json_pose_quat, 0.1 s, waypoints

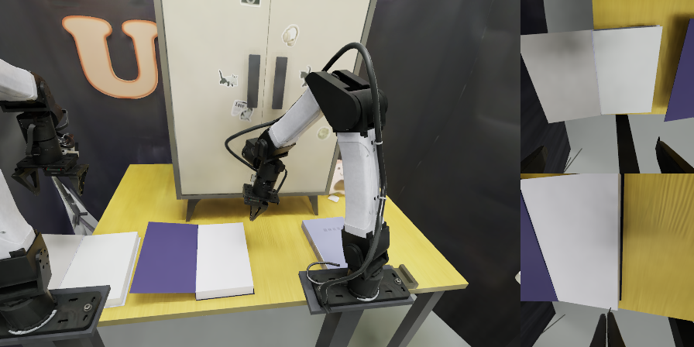R 278 -114 165, -3 23 -97, -1 -97 -23, 0. L 283 379 271, -2 3 -100, 0 -100 -3, 91. Camera -320 -17 683, 84 -15 -52, -14 -99 7
{"right": {"position": [0.278, -0.114, 0.165], "rotation": [0.116, -0.993, 0.003, 0.017], "gripper": 0.000}, "left": {"position": [0.283, 0.379, 0.271], "rotation": [0.014, -1.000, -0.001, 0.009], "gripper": 0.091}}

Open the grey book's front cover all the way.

{"right": {"position": [0.278, -0.163, 0.166], "rotation": [0.122, -0.992, -0.011, 0.008]}, "left": {"position": [0.282, 0.379, 0.271], "rotation": [0.013, -1.000, 0.001, 0.010], "gripper": 0.092}}
